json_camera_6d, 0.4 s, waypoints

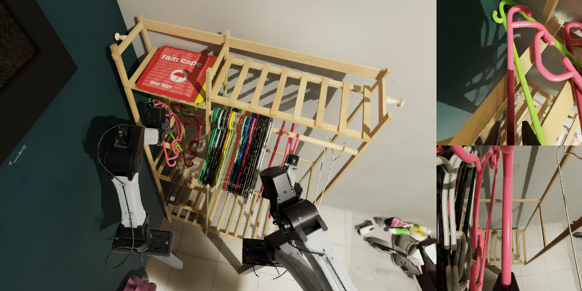R 202 114 760, 24 -24 94, 94 30 -17, 5. L -273 -91 1095, -22 -24 95, 95 -29 15, 23. Camera 921, 1 -51 -86
{"right": {"position": [0.202, 0.114, 0.760], "rotation": [0.237, -0.925, -0.298, 0.940, 0.296, -0.168], "gripper": 0.005}, "left": {"position": [-0.273, -0.091, 1.095], "rotation": [-0.238, -0.928, -0.285, 0.947, -0.288, 0.145], "gripper": 0.023}}

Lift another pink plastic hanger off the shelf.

{"right": {"position": [0.202, 0.114, 0.760], "rotation": [0.238, -0.925, -0.298, 0.940, 0.296, -0.168], "gripper": 0.000}, "left": {"position": [-0.273, -0.082, 1.099], "rotation": [-0.235, -0.935, -0.265, 0.948, -0.281, 0.152], "gripper": 0.023}}
